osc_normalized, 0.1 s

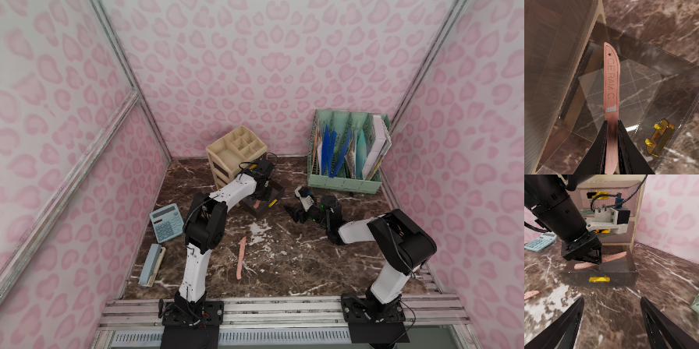R 374 -60 110, 66 70 -28, 73 -69 -1, 75. L 439 72 71, 36 -7 -93, -35 -94 -7, 15. Camera -119 63 884, 64 0 -77, -1 -100 -1

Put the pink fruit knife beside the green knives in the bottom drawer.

[0.000, 0.000, 0.000, 0.000, 0.000, 0.000, -0.58, 0.004, 0.007, -0.023, 0.002, 0.004, -0.012, 0.72]
